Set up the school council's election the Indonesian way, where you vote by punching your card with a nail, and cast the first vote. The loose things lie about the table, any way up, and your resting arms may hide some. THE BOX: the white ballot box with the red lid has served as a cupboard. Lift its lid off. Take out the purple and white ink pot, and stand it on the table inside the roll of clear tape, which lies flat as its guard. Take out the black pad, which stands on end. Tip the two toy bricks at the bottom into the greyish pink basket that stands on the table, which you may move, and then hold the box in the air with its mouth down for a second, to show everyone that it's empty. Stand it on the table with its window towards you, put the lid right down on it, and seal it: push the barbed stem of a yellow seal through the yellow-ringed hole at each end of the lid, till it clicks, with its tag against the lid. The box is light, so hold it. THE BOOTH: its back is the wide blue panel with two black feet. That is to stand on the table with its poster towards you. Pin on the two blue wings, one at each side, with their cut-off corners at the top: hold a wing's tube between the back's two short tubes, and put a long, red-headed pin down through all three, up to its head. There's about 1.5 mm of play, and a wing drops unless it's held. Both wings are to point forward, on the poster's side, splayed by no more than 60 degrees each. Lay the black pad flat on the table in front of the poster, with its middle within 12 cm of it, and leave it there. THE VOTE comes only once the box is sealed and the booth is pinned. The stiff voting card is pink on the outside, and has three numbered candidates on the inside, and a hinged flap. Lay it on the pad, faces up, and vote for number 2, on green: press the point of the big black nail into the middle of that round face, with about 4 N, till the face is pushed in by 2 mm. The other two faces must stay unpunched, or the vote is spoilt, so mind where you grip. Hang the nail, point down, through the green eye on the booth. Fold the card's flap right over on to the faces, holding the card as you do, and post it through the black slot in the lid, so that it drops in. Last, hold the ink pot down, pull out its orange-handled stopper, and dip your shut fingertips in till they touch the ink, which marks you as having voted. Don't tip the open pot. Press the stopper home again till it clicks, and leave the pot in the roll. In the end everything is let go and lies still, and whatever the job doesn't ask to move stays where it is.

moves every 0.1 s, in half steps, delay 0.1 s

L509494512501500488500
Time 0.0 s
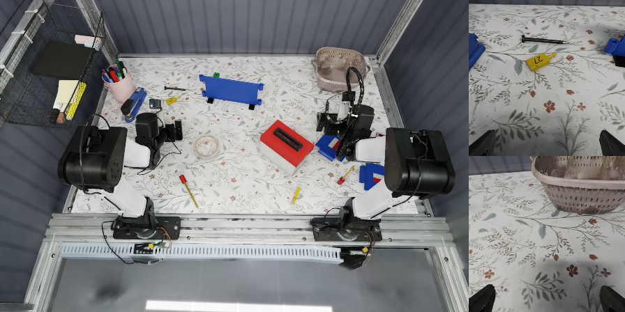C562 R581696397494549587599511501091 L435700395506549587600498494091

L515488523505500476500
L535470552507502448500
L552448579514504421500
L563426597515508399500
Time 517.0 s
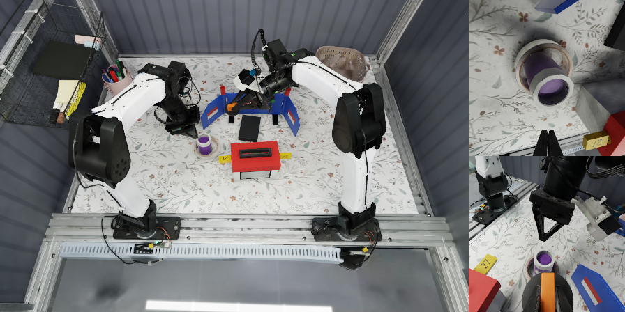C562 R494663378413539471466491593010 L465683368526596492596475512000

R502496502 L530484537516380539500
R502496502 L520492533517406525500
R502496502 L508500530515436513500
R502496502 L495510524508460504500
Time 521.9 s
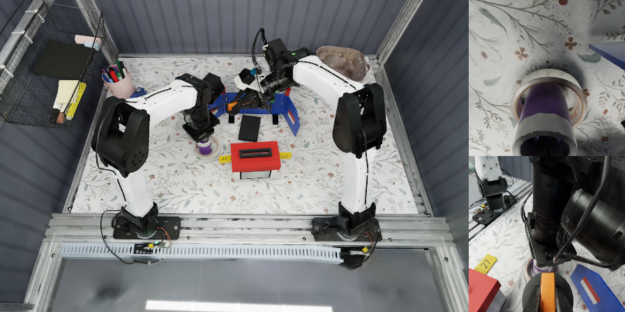C562 R495662378412539472466491594010 L471695372499600498578502563000

L498504498
L498504498
L498504498
L498504498
L498504498
L498504498
L498504498
L498504498
L498504498
L498504498
L498504498
L498504498
L498504498
L498500498
L498496500502502500500
L500484500506500498500
L500474500508500496500
L502460502512500493500
L502446502518500491500
L502428502519502489500
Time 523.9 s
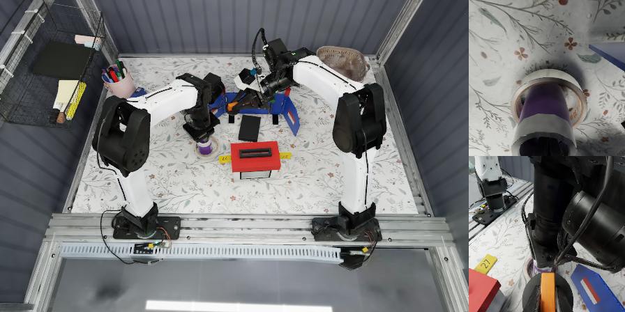C562 R495662378412539472466491594010 L471695372499600498578502563000

L502412502521502487500
L500410500518502491500
L502406500514502493500
L502418500510502495500
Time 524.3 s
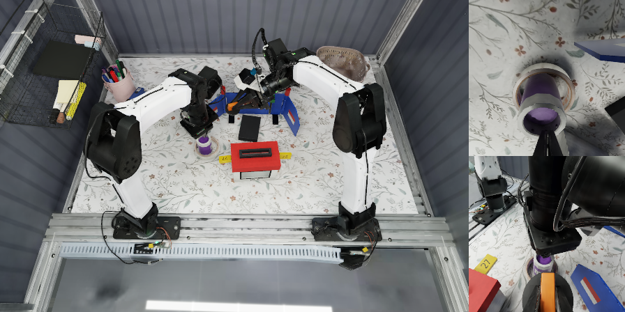C562 R495662378412539472466491594010 L471687373503600504577495563000

L498432494508502496500
L471430477517536485500
L448420467527570475500
R494504498 L436412457543598470500
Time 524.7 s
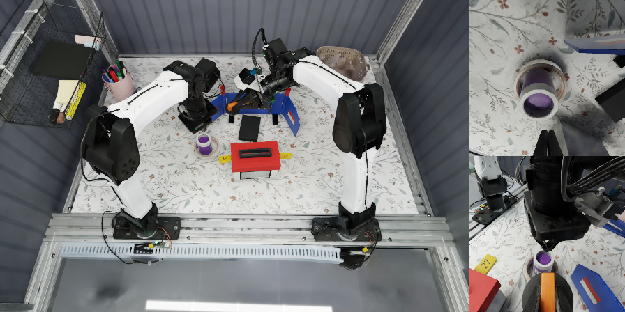C562 R495662378412539472466491594010 L469680372506600506581491558000

R488508495500500498490 L446414459556612469500
R471516489500500496490 L468432456567620477540
R459526486500502494490 L480442459575624482540
R443538479497502490490 L488446465584622492525
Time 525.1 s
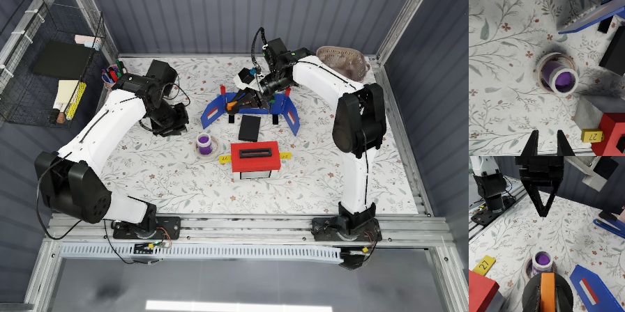C562 R493662378412539472466491594010 L456671364524595520595472515027

R439546477497504488490 L492446468594618497500
R439548485499506486490 L501450472598612505500
R441550489501510486490 L503454474601604511500
R440550493501510486490 L509458484589586511500
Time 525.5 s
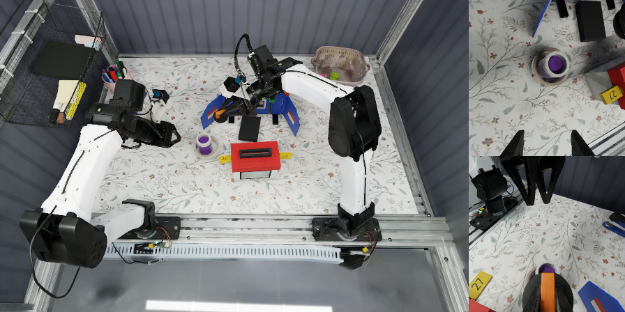C562 R484666374414541470464493593010 L450667357540584536588476459040

R439556491501510486490 L514462491575568512500
R438558493501510486490 L518466501554548507500
R438568493499510484490 L518468505538532502500
R452572498497510484490 L514470509528520499500
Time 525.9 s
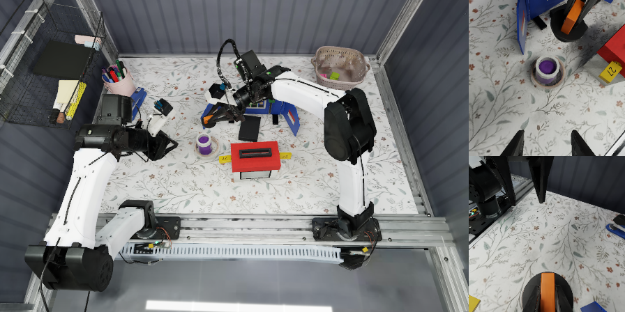C562 R475668370415544472465492593010 L450666354547576544573495432040

R466578504495510486490 L512472507524514497500
R481574511495510488490 L512472507522512495500
R489568513497508490490 L512474507520510495500
R490568509497506490490 L512474507520510495500
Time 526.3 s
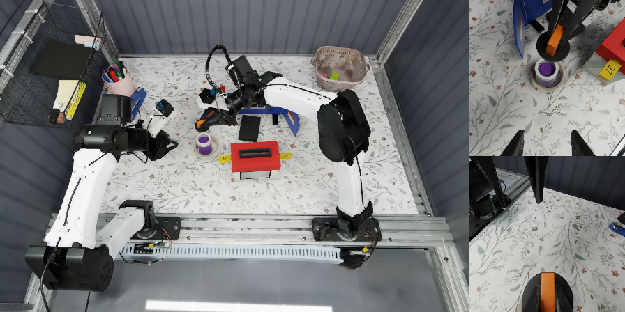C562 R471671369415546473467494594010 L450666354548576545571498429040

R492570504497506490490 L512474505518508495500
R494572502497506490490 L512474505518508495500
R494572502497504490490 L512474505518508495500
R494566504497504490490 L512474505518508495500
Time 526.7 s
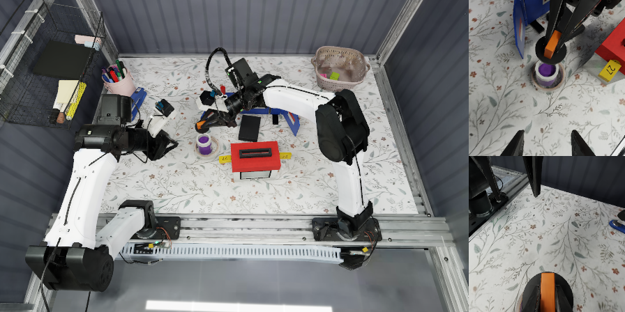C562 R470674370415546474467494594010 L450666354548575545570498429040

R492564504497504490490 L512474505518508495500
R494560502497504490490 L510478505516508495500
R494556502497504490490 L506484504512506495500
R496556500497504490490 L504492502506504498500
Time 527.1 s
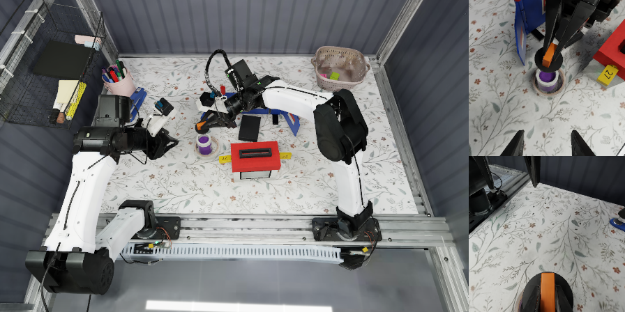C562 R470675370415546474468494594010 L451663354550572548569501428040

R496556500497504490490 L502496500
R496556500497504490490 L502498500
R496554500497504490490
R494554500497504490490
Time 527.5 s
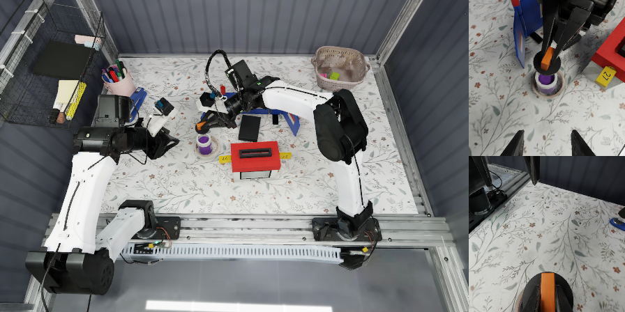C562 R470676370415546474468494594010 L451663355551571548568501427040

R496548500498504492490
R496538500498502494490
R496532500498502494490
R496530500498502494490
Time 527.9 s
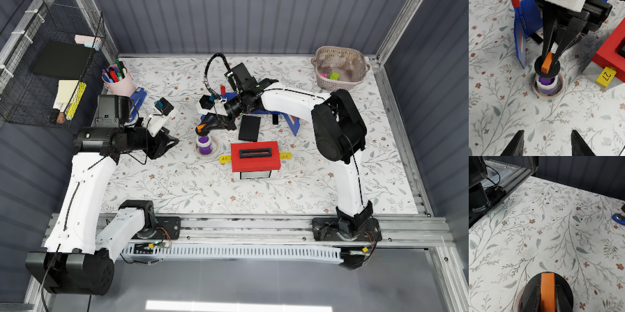C562 R470678370416547474468495595010 L451663355551571549568502427040

R496530500498502494490
R496530500498502494490
R496530500498502494490
R496530500498502494490
R496526500
R498518500
